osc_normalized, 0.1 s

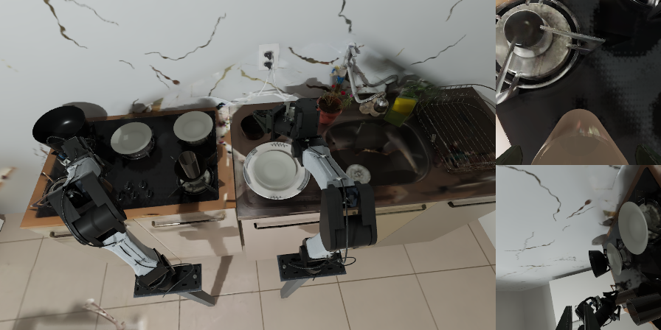R 421 -103 277, 68 71 -18, -25 0 -97, 11. L 356 502 90, 29 49 -82, 86 -50 0, 87. Camera -150 -34 902, 53 -3 -85, -10 -99 -3

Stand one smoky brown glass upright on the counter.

[0.000, 0.000, 0.000, 0.000, 0.000, 0.000, 0.77, 0.000, -0.001, -0.003, 0.000, 0.000, 0.000, -0.78]
